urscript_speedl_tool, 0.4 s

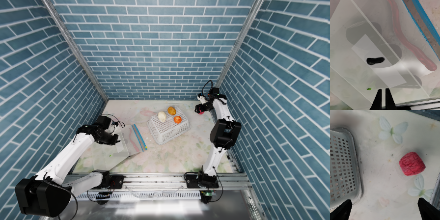R 305 647 546, -17 90 41, 94 2 35, 92. L -341 674 275, 6 98 18, 99 -3 -14, 6. Camera 801, 0 77 64, 100 -1 0

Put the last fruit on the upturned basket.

speedl(in_tool([-0.036, 0.085, 0.072, -0.02, -0.01, 0.03]), a=5) # right
rq_move(1) # right
speedl(in_tool([0.000, 0.000, 0.000, 0.00, 0.00, 0.00]), a=5) # left
rq_move(239) # left
